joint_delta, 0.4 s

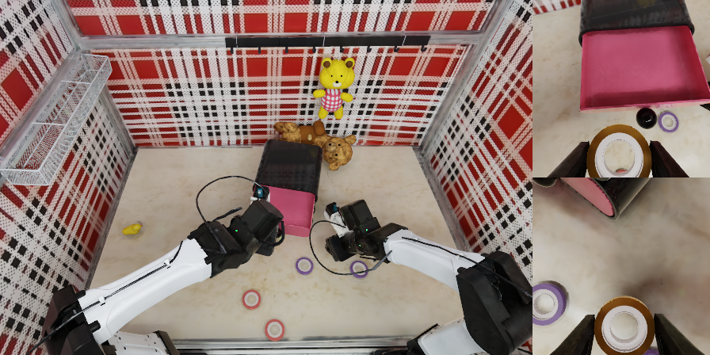R joints 27 86 45 -20 0 0, 307 -149 61, 42 21 -88, 45 -89 0, 51. L joints -51 76 65 -42 -24 -27, 271 74 215, 66 -19 -73, -28 -96 0, 51. Camera -124 61 896, 63 -1 -77, -1 -100 0

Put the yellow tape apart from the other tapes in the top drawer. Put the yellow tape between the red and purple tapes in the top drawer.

R499498505499499497485 L581803872298540406485
